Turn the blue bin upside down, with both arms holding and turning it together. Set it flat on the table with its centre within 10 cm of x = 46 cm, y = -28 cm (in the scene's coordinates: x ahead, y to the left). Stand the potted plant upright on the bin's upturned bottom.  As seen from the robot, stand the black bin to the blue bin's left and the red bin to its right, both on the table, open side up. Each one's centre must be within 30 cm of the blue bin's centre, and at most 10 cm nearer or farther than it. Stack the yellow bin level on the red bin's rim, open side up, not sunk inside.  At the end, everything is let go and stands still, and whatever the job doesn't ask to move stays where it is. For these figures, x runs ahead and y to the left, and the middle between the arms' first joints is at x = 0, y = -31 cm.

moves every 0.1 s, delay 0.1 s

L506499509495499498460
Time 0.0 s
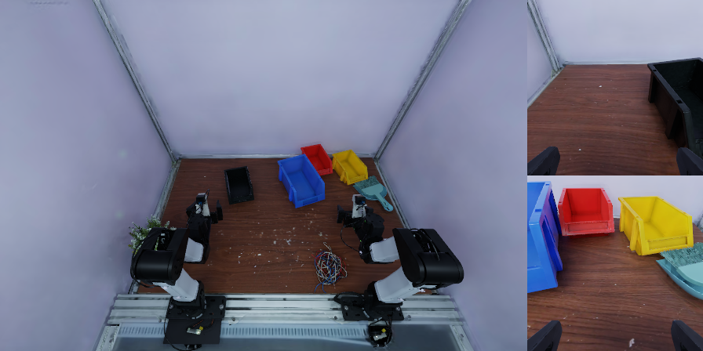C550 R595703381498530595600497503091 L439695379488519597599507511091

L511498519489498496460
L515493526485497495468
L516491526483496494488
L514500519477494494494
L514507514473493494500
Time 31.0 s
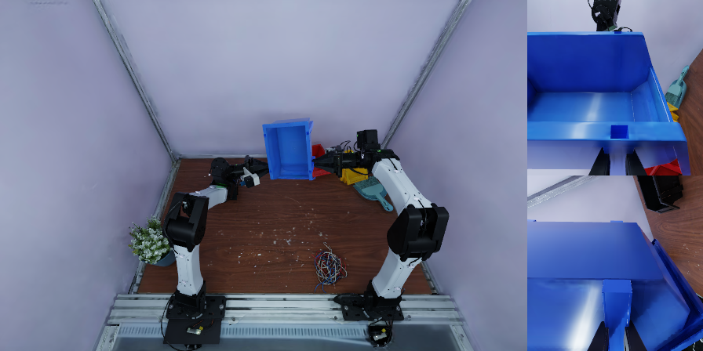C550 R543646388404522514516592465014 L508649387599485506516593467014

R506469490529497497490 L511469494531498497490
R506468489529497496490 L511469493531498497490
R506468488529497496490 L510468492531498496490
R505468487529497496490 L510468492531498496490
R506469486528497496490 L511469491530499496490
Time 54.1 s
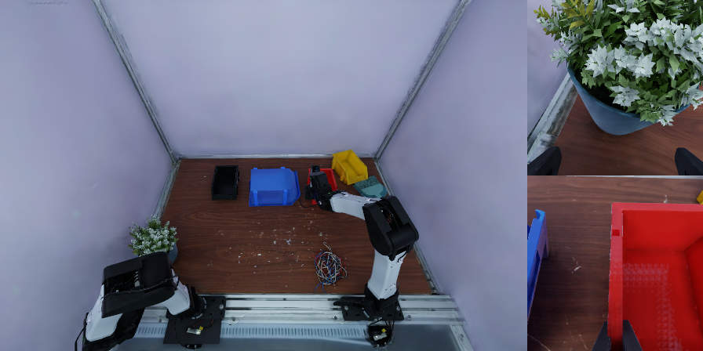C550 R559709408501567575600499499010 L401698309488544589597485520089

R503499497 L502498501
R503499497
R503499496
R503500497
R502500497
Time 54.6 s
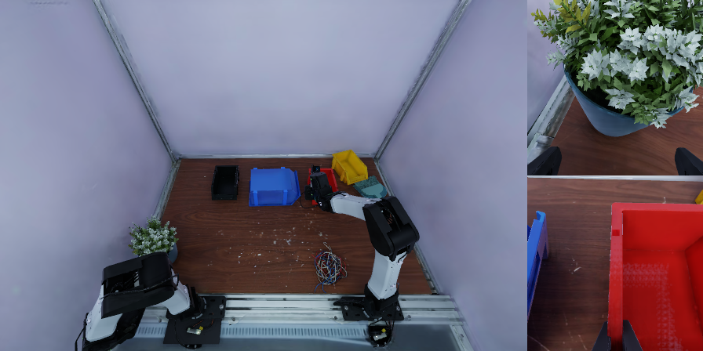C550 R559709408501565576600499499010 L402697309489543590597483520089

R501500498
R501500498
R501500498
hold
hold
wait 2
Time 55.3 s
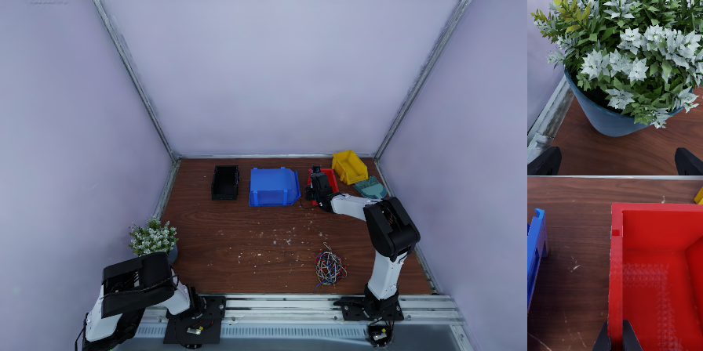C550 R560709407501566575600499499010 L402697309489543590597483520089

hold
hold
hold
R500500501500500500537 L501504504502498502500
R500500501500500500537 L502508509504497505500
R500485494501499500526 L502510512506497507500
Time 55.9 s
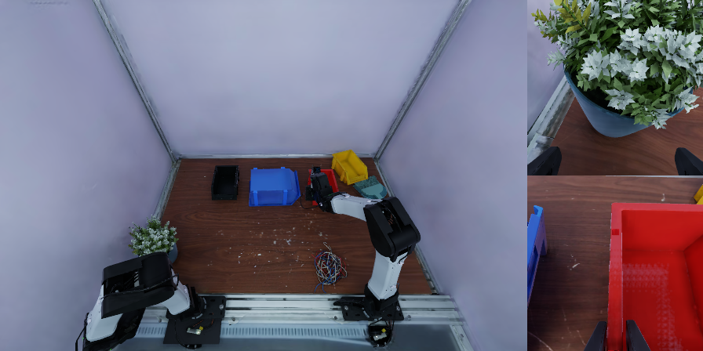C550 R560709406502566575600499499031 L402698310488542590596483520089

R499470489502498501500 L499510511505497509500
R499459485503497502500 L496508509504497511500
R494452484504493503500 L496508509505497513500
R489456482504488504500 L496509510505498515500
R488473484501488502500 L496507508504499514500
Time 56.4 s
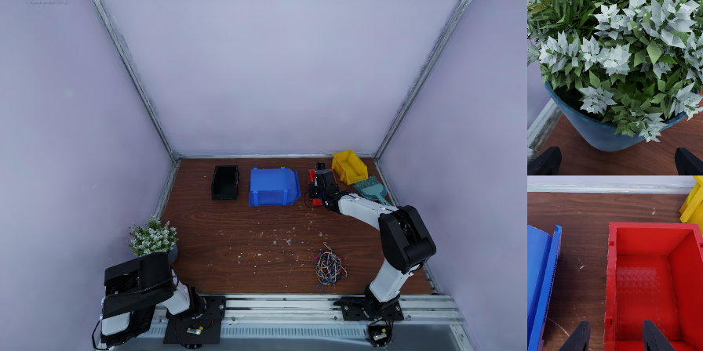C550 R560695401498563577600502501045 L405702315482533593597488523089

R478480484502482502500 L495508508504499513500
R468482485503478503500 L495508508505498512500
R457485484503475504500 L496509508505499510500
R449483486505474505500 L494508506504499508500
R453486489505477504500 L493506504503499507500
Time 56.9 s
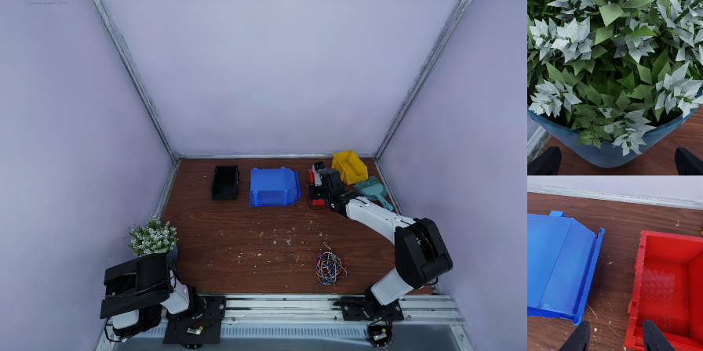C550 R551688395479562576597506523045 L405705318478525594597496523089

R453489489505478504500 L494505503502499506500
R452489490506479505500 L495505503502499504500
R450489491507480505500 L495505503503500503500
R448491490508479506500 L496506504503500503500
R448494489507478506500 L496506504503500503500
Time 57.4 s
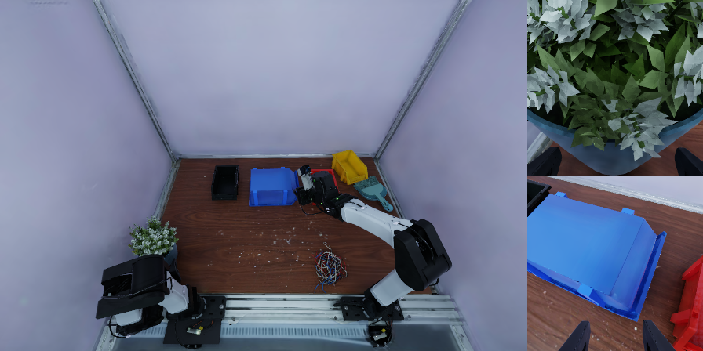C550 R534686390459559570589509545045 L404707319477522595597498524089

R451498490506480505500 L496505504502500504500
R450503489506479505500 L495505503502500504500
R448503489506478505500 L495505503503501504500
R453501491507479506500 L496505503503501503500
R452502492507479506500 L496505504503501504500
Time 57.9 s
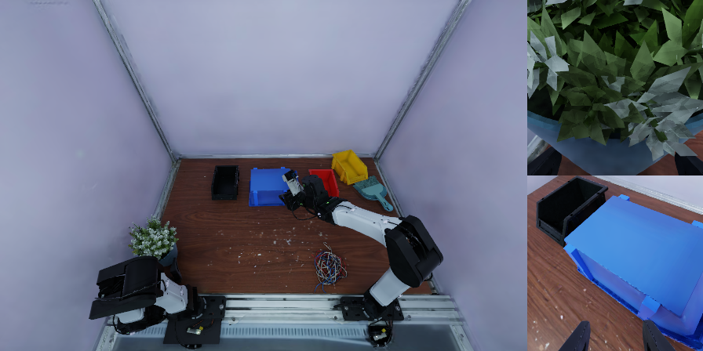C550 R519688385443556561577511562045 L404709321478519596597498523089

R450500492508478507500 L495505505503502505500
R452499493508480507500 L495504505503502504500
R450498493508479508500 L494504506502504504500
R448496494509479509500 L494503508502505505500
R448496495509479510500 L494503509502506504500
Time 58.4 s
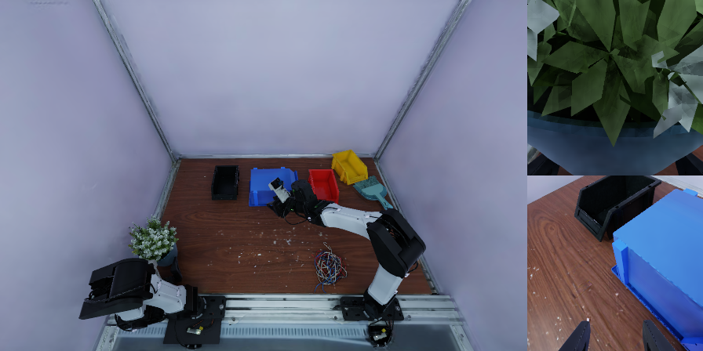C550 R504694380429553547562513577045 L403711323481516597598497520089

R447501493509479510500 L494503511502508504500
R448503492509478510500 L494502513502510504500
R449503492510479510500 L494501514501511504500
R448504492510478511500 L496500515501512504500
R448505492511478512500 L499499516501512503500
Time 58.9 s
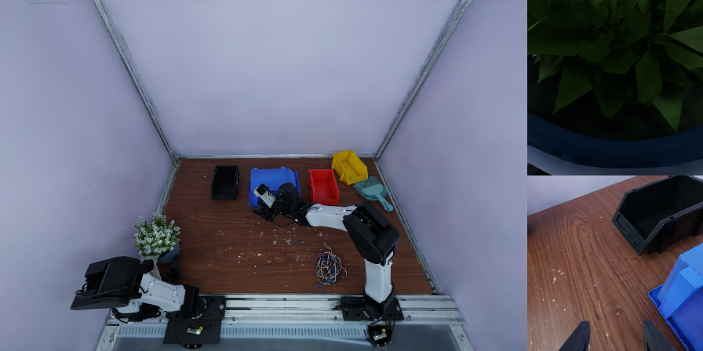C550 R487700376417546532543514589045 L402712327494515599600498507089

R452504493511479512500 L501500516501511502500
R453506493511479512500 L504500518501512502500
R452507494511478513500 L506500520501513502500
R458505495510480512500 L503500517501512503500
R459509494510479513500 L504500518501512503500
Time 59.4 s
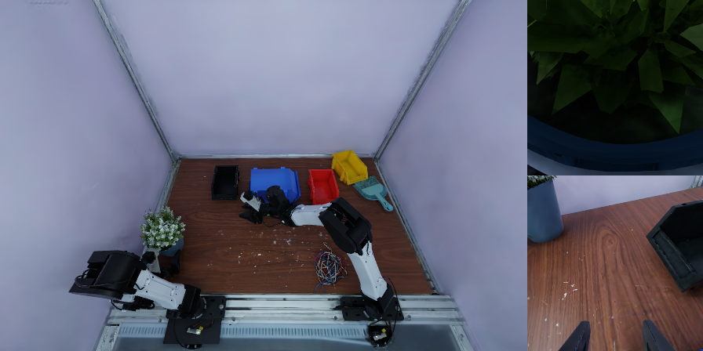C550 R469707375407535514519511598045 L404712335513514598599498487089

R459512494510477514500 L507500520501513502500
R465509495509480513500 L508500517501511502500
R479506492507486509500 L510500519501513501500
R490500490505491506500 L511501521501514501500
R492493493506493506500 L517501526501517501500
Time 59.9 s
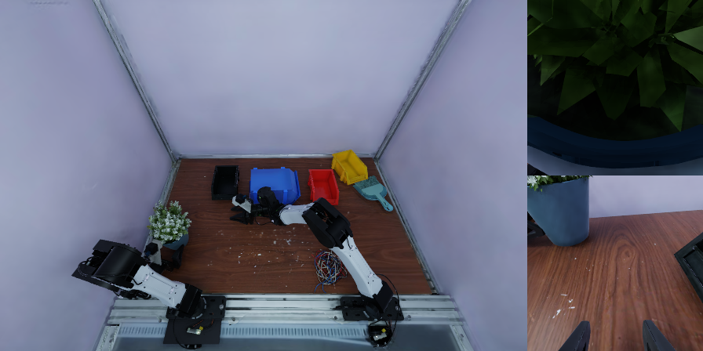C550 R460712375404527501503508600045 L407712341527514595596499473089

R493495495505495505500 L521501526501518501500
R493496496505495504500 L523501525501517501500
R493497496504496504500 L522501525501517501500
R494499497504496503500 L524501524501516501500
R497503497502498502500 L524501524501516501500
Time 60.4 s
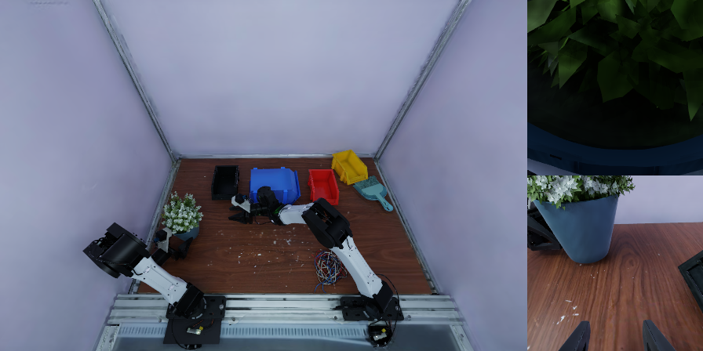C550 R458709374403523498499504600045 L416712351550514585586499449089

R499505499 L526501522501516501500
R500503500 L526501522501516501500
L525501519501514501500
L523502515501512501500
L519502512501510500500
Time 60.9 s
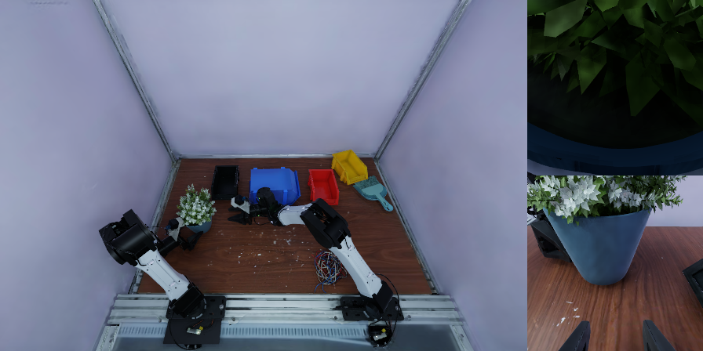C550 R458710373402522497497503600045 L427712360568514572573499431089

L510502509501506501500
L509502508502505501500
L509501506502504501500
L509502507502505501500
L509502507502505501500
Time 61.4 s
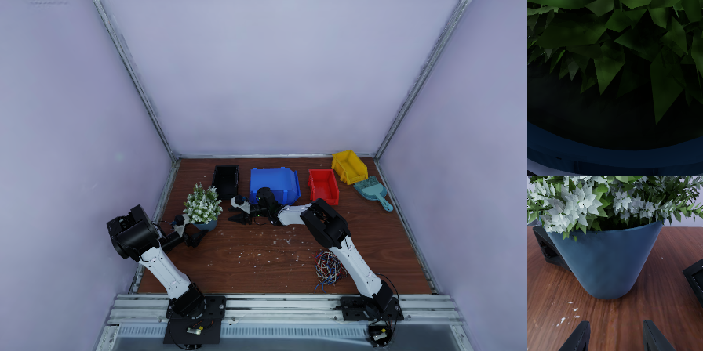C550 R458710373402522497497503600045 L432712362574514566567498425089

L507501507502505501500
L508501506503505502500
L508501506503504502500
L506501504503503502500
L503502504503502502500
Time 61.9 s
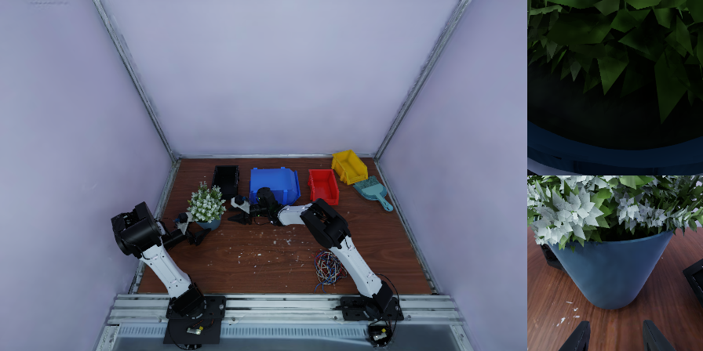C550 R458710373402522497497503600045 L435712364578514562562498422089

L501502503502501502500
L501502503
L501502503502501502500
L500502503503501502500
L500502502
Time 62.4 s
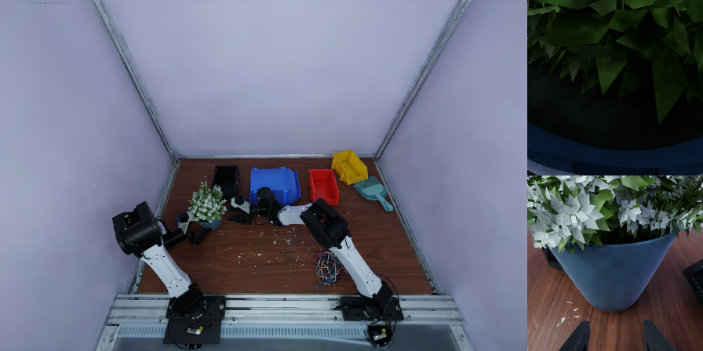C550 R458710373402522497497503600045 L436712364578514561562498421089

L500502502
L500500502
L499500501
hold
hold
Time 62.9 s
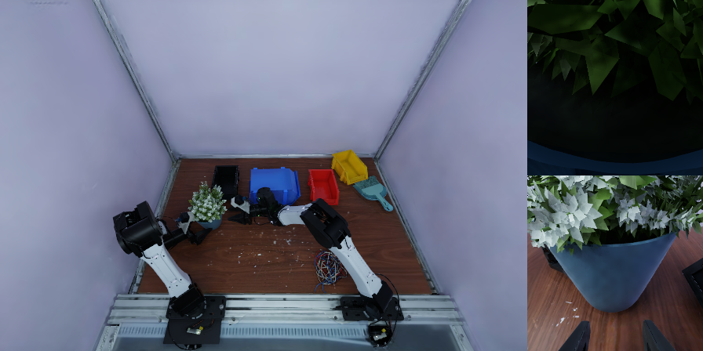C550 R458710373402522497497503600045 L436712365578514561561500421089

hold
hold
R500501500500500499540
R500501500500500499540
R500501500500500500528
